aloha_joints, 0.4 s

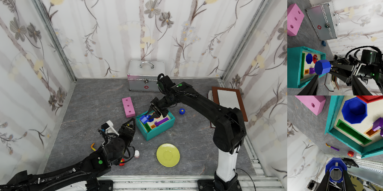R joints 34 112 100 -57 -37 75, 307 27 178, -12 65 -75, -59 -65 -47, 24. L joints -60 48 18 19 -39 -87, 237 111 216, 93 -34 -14, 6 -23 97, 55. Camera -127 59 881, 63 -1 -78, -1 -100 0
[-1.039, 0.839, 0.314, 0.332, -0.688, -1.523, 0.57, 0.593, 1.947, 1.737, -0.986, -0.650, 1.303, 0.25]

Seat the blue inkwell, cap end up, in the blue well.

[-1.041, 0.833, 0.308, 0.330, -0.691, -1.530, 0.57, 0.657, 1.758, 1.598, -0.874, -0.069, 0.705, 0.00]
